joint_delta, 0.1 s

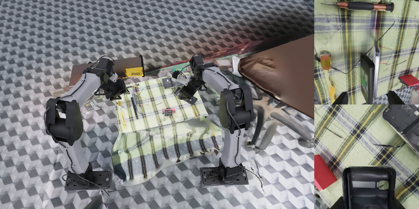R joints 12 120 93 -54 -21 -40, 408 -155 72, 6 38 -92, 81 -56 -18, 54. L joints -13 113 89 -52 22 -32, 401 155 102, 13 -41 -90, 25 -87 43, 52. Camera -103 -17 950, 46 0 -89, -3 -100 -2

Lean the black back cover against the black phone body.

R515527582429397629485 L469394402568463452499
